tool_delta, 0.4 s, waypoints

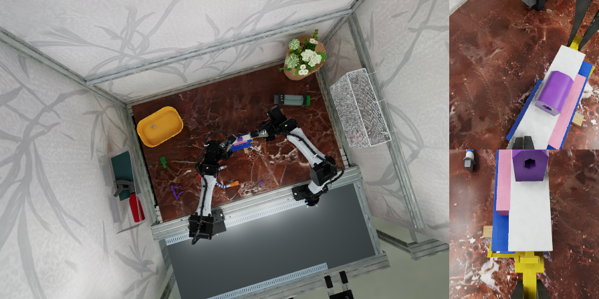R 169 1250 141, -60 79 -16, -27 -1 96, 10. L 28 1219 100, 54 63 55, 71 1 -70, 0. Camera 1378, 0 100 5, 100 0 0

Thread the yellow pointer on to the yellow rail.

R497500506500498500494 L498502501499500499500
